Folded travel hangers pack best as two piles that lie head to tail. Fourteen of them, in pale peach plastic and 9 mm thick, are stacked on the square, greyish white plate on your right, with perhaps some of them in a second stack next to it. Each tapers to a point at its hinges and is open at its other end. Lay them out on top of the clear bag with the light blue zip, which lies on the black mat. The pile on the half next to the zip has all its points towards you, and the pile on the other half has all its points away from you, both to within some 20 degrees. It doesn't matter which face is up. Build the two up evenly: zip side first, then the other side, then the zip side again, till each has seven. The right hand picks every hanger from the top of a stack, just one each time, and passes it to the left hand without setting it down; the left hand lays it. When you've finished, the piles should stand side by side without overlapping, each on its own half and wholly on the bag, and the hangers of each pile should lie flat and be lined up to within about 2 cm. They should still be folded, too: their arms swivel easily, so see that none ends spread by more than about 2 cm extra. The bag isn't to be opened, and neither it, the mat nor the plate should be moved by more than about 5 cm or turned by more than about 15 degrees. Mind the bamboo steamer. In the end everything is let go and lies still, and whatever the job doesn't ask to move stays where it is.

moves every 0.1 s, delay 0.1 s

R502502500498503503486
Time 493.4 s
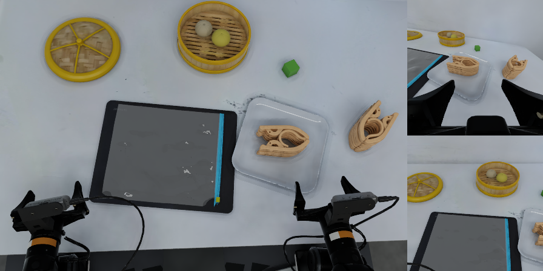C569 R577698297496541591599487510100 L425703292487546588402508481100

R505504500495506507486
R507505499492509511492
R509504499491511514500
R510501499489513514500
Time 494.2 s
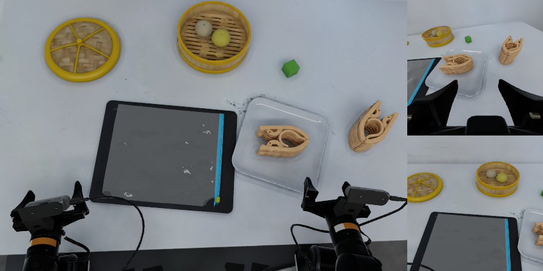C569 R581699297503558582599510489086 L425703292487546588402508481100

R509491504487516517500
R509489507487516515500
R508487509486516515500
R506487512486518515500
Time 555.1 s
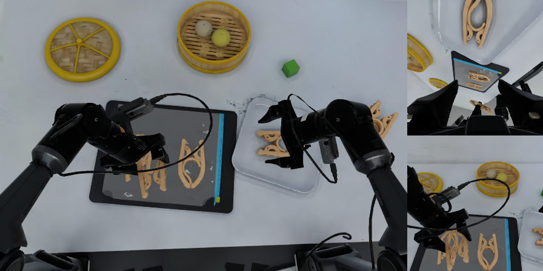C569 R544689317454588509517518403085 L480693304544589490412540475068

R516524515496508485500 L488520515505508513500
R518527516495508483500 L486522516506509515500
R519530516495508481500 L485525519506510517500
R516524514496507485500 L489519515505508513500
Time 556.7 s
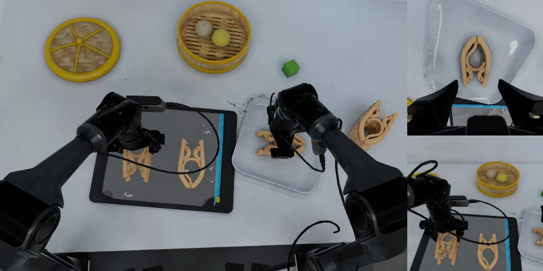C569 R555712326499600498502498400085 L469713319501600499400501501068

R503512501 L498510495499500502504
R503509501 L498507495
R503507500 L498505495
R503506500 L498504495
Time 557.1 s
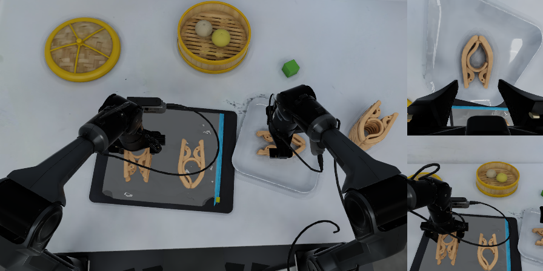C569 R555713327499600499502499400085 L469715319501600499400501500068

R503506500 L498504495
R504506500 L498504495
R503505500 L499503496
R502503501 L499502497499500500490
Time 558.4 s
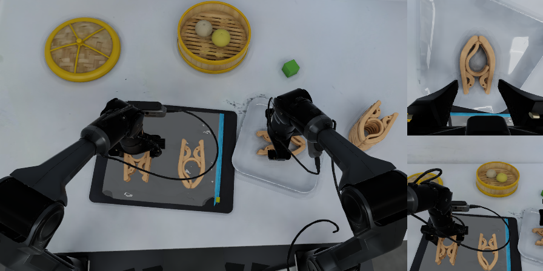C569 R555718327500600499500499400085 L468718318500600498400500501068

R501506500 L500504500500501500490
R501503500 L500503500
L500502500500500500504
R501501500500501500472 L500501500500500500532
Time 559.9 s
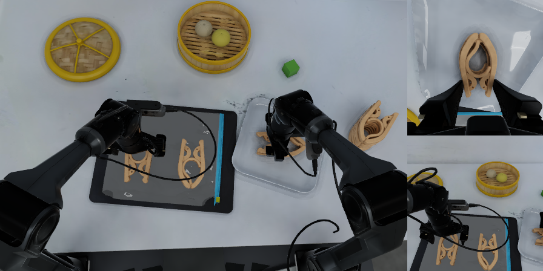C569 R554717327496600499494499400063 L468715319505600502400505505099

R471467488499507519500 L524456499508510481500
R476476490499505515500 L523467500507508485500
R474477488499503515500 L523466497507508486500
R472476485498503515500 L523462494508508485500
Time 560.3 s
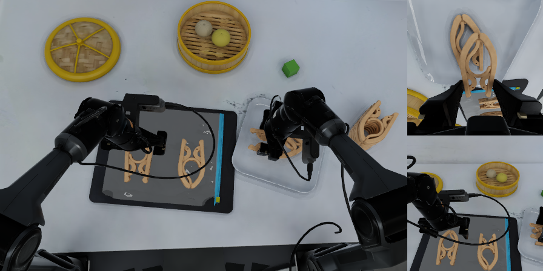C569 R546709324479598500485497401063 L473705318522597506403521515099

R470475483498503516500 L524458492509508485500
R462468477496503520500 L524450486510509482500
R454462472496502523500 L522444481510511480500
R449456470496502526500 L517445476511512478500
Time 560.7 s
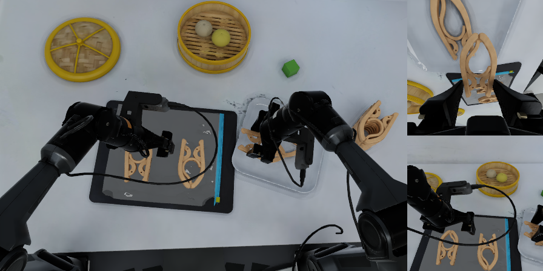C569 R538702320462593500480492402063 L480692315538592513409534525099

R449453470496502526500 L512451473511513478500
R453452474496503526500 L511458471511512478500
R457453478496504526500 L512461470511512478500
R463455483495506526500 L515466470512512478500
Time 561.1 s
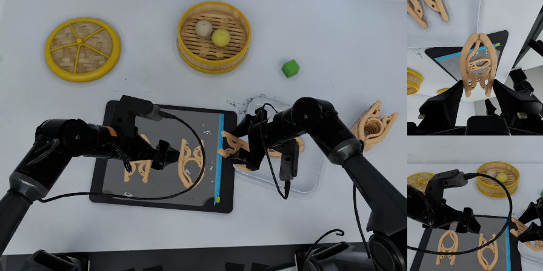C569 R523689313439579499479483404063 L485678307560578517423549542099

R466456487496507526500 L516469470512512478500
R470454489496507527500 L517470473513512478500
R473452488497507527500 L517469477514511477500
R479450484497505527500 L516465481514510477500
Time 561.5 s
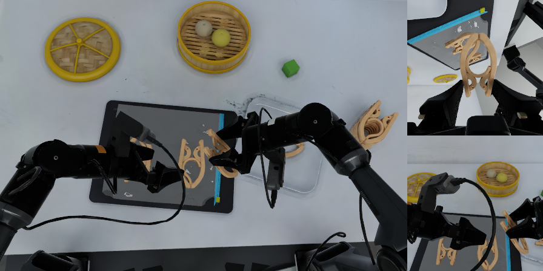C569 R513677308420560500477470408063 L490670298578561516443558557099

R483449480497505527500 L516462482514510477500
R487448474497503526500 L514459480514510477500
R488446470497501525500 L511458476514511477500
R490445466497499524500 L508458472514511477500
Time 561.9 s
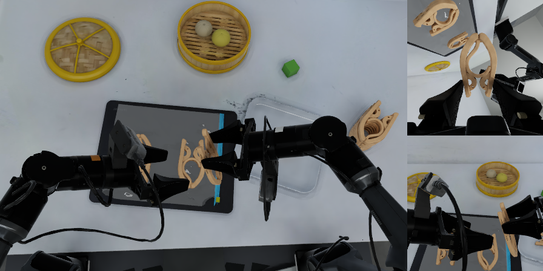C569 R508663302407537503480459411063 L495660292591539515462560571099

R491445462497496523500 L506457469515511477500
R493447462497495522500 L504458467515510477500
R494449463497494520500 L503458465514510477500
R496459471497494516500 L504470476510507483500
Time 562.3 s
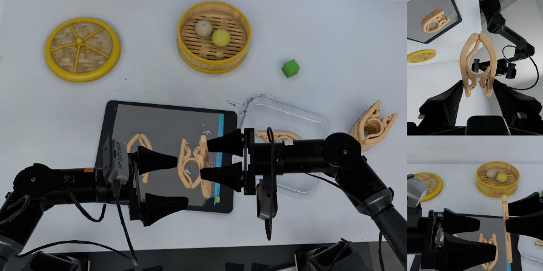C569 R506649293401516502490453412063 L497649284598516510483555582099

R498469478498495512500 L505480486506505490500
R499477484499496509500 L505488494503503495500
R499481486499496507500 L504492498501501497500
R499482486499496507500 L505492501501500497500
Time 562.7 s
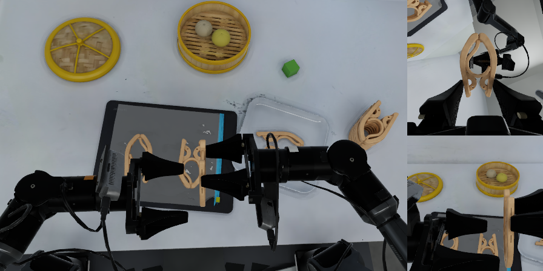C569 R505641289400506500497451413063 L499645279600506505493551586099

R499481486499496507500 L505492502501500497500
R499481486499496507500 L505492502501500497500
R500484488500496505500 L503492502501500497500
R500487489500496504500 L502492502
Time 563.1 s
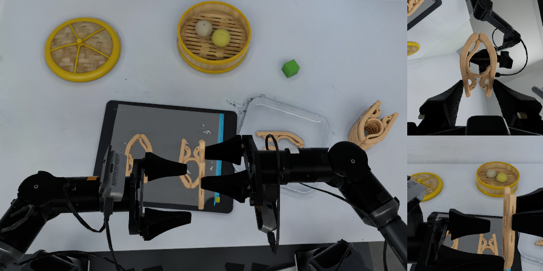C569 R505639288400502499499450414063 L500644279600505505493551586099

R500488490500497504500 L501491501502501498500
R500488490501497504500 L501491500502501498500
R500488491501497504500 L500491500502501498500
R501489491501497504500 L500492500
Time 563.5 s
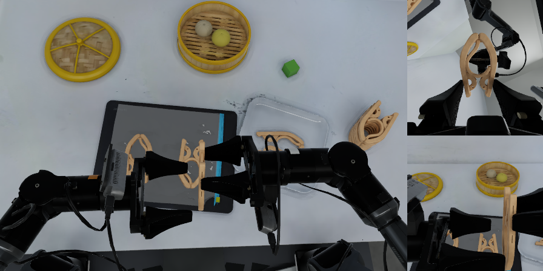C569 R505638287400502498500449414063 L500644280600505505493551586099

R501490492501497503500 L500493499
R500493495 L500495499
R500496497 L500497499
R500498499
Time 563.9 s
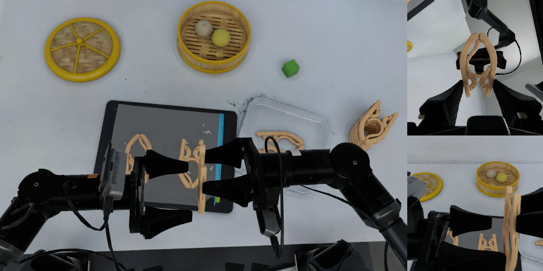C569 R505636285400499496504450414063 L501643280600504505494550586099

hold
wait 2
L508502501499500500495
L515504501499500500495
L518505502
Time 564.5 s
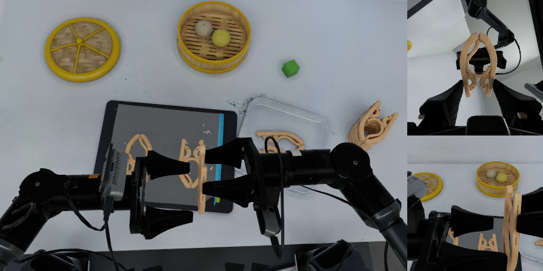C569 R505636285400499496504450414063 L502642279600503503495550586096

L516505504499499500500
L512504504
L508503503
L505502502
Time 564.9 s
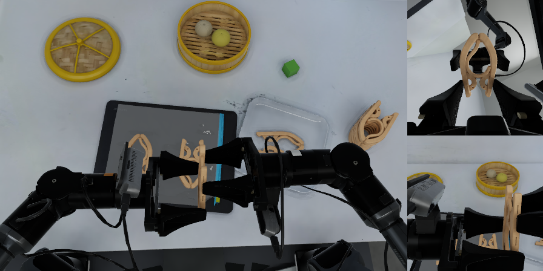C569 R505636285400499496504450413063 L507644280600503503496552585095

L503501501
L502501501500500501467
L501501501500500501467
L501501501500500501481
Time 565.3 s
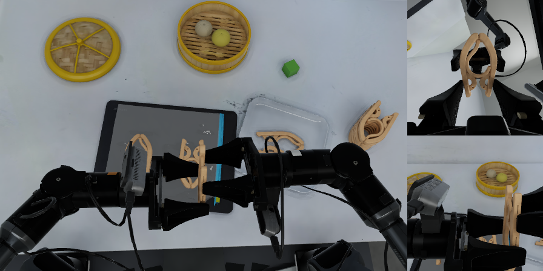C569 R505636285400499496504450413063 L508644281600503503496552585075

L500502501500499501493
L500502501500499501493
L500502501500499501493
R500500500499500500524 L500502501
R500500500499500500524 L500502501
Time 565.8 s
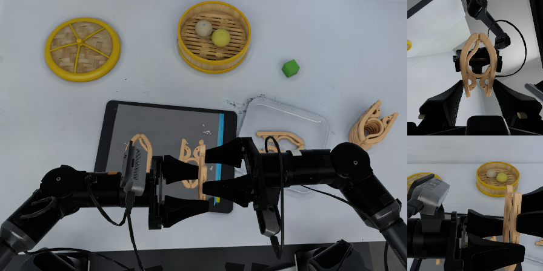C569 R505636285400499496504450413067 L508644281600503503495552585069

R504500500499500500514 L496501500
R508500501 L492499497
R512509505500501496500 L484506503498499503490
R514519509502503492500 L477512507496497506490
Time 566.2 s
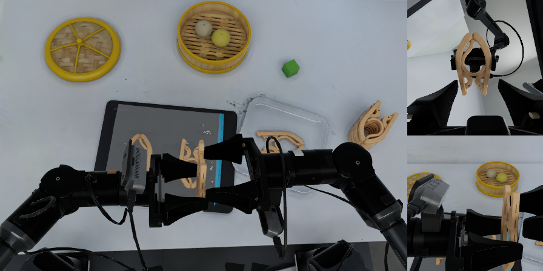C569 R506635285400498495505450413085 L507645282600505505493552585069

R514531512503503487500 L475521513493494511504
R514539514504504484500 L475527516491493514500
R511533511503503486500 L482521511492495511500
R511536513503502484500 L483520513493495511490
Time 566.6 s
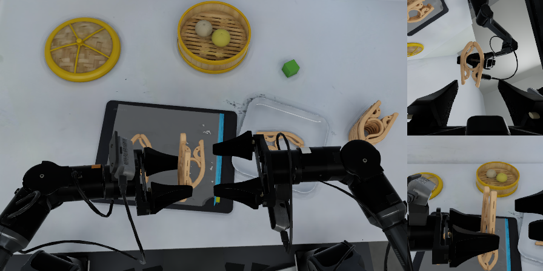C569 R511642288400509498497454411085 L499652288598518513479556580068

R513541516503502482500 L483520517492495513490
R511537515503502484500 L486517515493496511504
R513538517504502483500 L486519517492495512500
R516540519504501481500 L485521520491494514500
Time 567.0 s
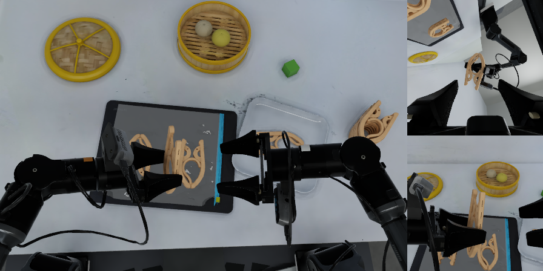C569 R514652291403525500489458410085 L493658294593532517466558574068

R515536518504501482500 L486518518492495512490
R517537519503500481500 L486519519491494513490
R520539520503499480500 L487520521491493515504
R519534519503500482500 L489517518492494513500
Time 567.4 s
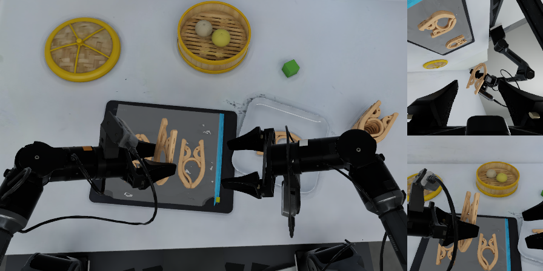C569 R518662296409542502482465408085 L489665300586547519453559566068

R521535519503499481500 L491517519491493514500
R523537520503498479500 L492518519491493515490
R521533518502498482500 L494515516492494512490
R523534519503497481500 L497516516492493513504
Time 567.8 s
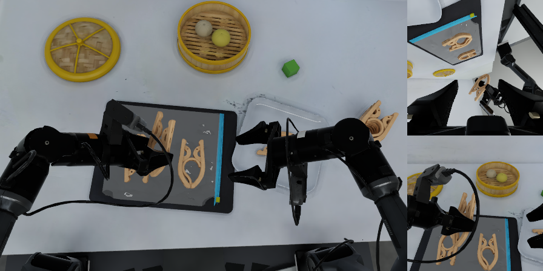C569 R524671301419558502478472406085 L486671306576562519440557556068

R526535521503496480500 L500516516492493515500
R523531518503497482500 L501514514493493513500
R525532519502496481500 L502516513493492514490
R527534521503496479500 L506518512492492515490
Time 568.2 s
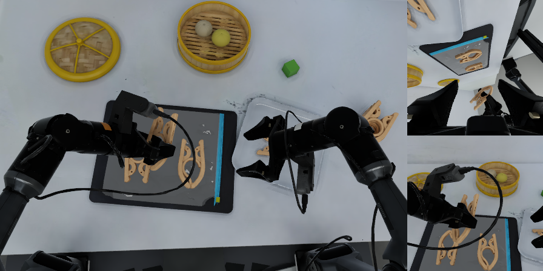C569 R530680306431572500478479405085 L486676310564575517428551547068

R524529519503496482500 L506514511493492512504
R525530520503495481500 L508517509493491513500
R527532522503494480500 L512520508493491515500
R523527520503495483500 L511517506494492513490
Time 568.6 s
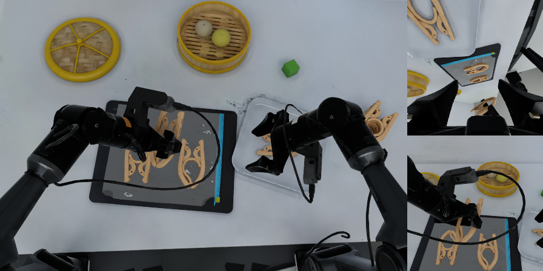C569 R537688311445584497479484404085 L489682313551585514418543537068

R525529520504495481500 L512521504493491514490
R526531522504493480500 L514525501492490516504
R522526519504494483500 L511520499494492513500
R524527521504494482500 L512524497493491514500
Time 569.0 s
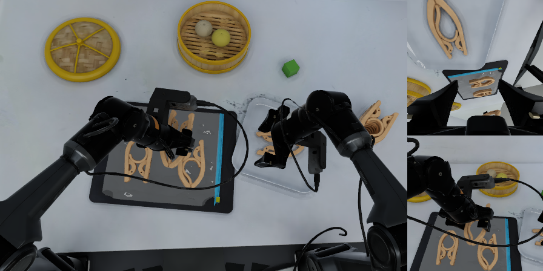C569 R543697316462592496484489402085 L494689314535593511409531526068

R525528522504493480500 L514528496493490516490
R521523519504494483500 L511523496494492513490
R520523518504494484500 L508526493494491514504
R519522517504494484500 L506526493494491514500
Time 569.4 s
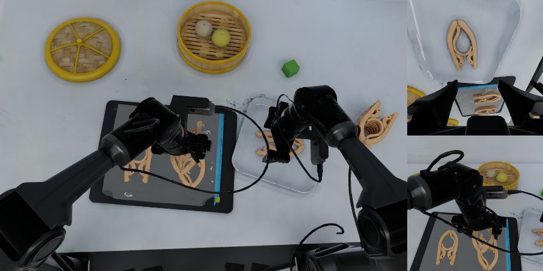C569 R549704321479598496490493401085 L499698313520598506403519516068

R517521516503495486500 L506524493495491513500
R515519514503496488500 L503522494495492511490
R512516513503496490500 L502518495497493509490
R510515511503497491500 L501515495497495508504
